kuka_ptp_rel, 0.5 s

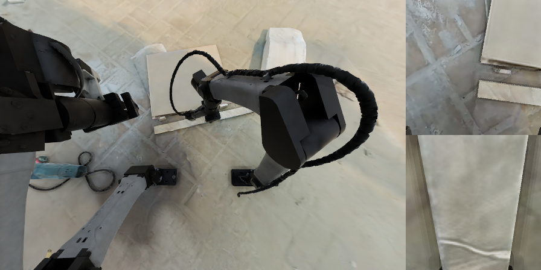R joints 34 113 73 -51 0 -69, 284 -27 14, -2 -1 -100, 97 24 -3, 40. L joints 3 56 66 -74 -8 -16, 207 256 235, 44 16 -88, 36 -93 0, 93. Camera 62 4 550, 24 1 -97, 1 -100 0

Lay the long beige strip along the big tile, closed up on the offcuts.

R: PTP_REL {A1 -0.90, A2 4.03, A3 7.35, A4 -0.78, A5 1.09, A6 -0.58}
R: GRIP(27.1)
L: PTP_REL {A1 0.00, A2 0.00, A3 -0.06, A4 0.00, A5 0.00, A6 0.00}
L: GRIP(93.2)
